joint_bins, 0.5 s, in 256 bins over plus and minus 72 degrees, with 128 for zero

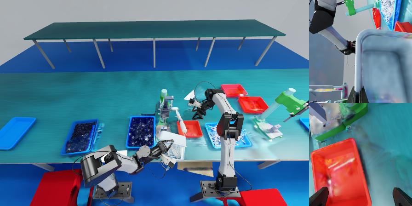R joints -3 137 129 -85 -36 -76, 458 -236 126, -1 59 -81, 95 -25 -19, 92. L joints -59 91 20 74 1 105, 207 -37 197, 51 -86 6, 25 8 -96, 6. Camera -107 59 876, 68 0 -74, -1 -100 -1

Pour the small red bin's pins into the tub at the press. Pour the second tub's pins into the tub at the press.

128 128 128 128 128 128 254 158 80 113 92 138 85 0
